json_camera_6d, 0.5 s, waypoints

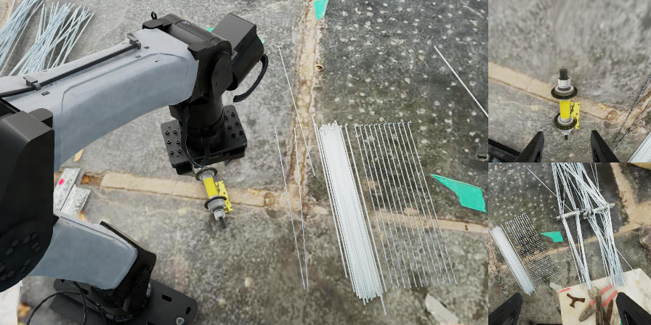R 374 4 439, 18 5 98, 91 37 -18, 95. L -52 3 698, 1 46 89, 95 -27 13, 48. Camera 694, 0 -49 -87
{"right": {"position": [0.374, 0.004, 0.439], "rotation": [0.370, -0.929, -0.016, 0.912, 0.367, -0.183], "gripper": 0.095}, "left": {"position": [-0.052, 0.003, 0.698], "rotation": [-0.302, -0.843, 0.445, 0.953, -0.272, 0.131], "gripper": 0.048}}

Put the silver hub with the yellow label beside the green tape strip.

{"right": {"position": [0.374, 0.004, 0.439], "rotation": [0.370, -0.929, -0.016, 0.912, 0.367, -0.183], "gripper": 0.095}, "left": {"position": [-0.052, 0.012, 0.700], "rotation": [-0.321, -0.822, 0.471, 0.947, -0.279, 0.159], "gripper": 0.048}}
